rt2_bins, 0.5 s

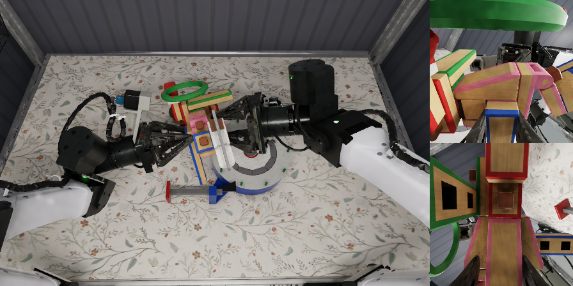R 302 -16 242, 10 95 -31, -50 -22 -83, 46. L 288 48 231, 22 -97 12, -83 -12 54, 31. Camera 3 4 709, 49 -2 -87, -1 -100 2

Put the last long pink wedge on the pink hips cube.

0 125 97 138 127 127 128 77 131 153 120 147 131 145 255
